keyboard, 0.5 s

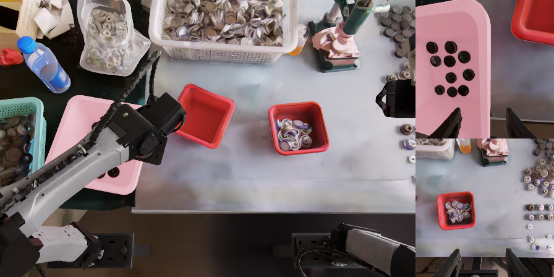R 360 551 278, 0 90 44, 100 0 1, 52. L -164 726 236, -20 95 23, 95 25 -19, 53. Camera 863, 0 94 34, 100 1 0

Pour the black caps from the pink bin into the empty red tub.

R> d1 s1 L> a13 f47 w7 i1 q1 x1
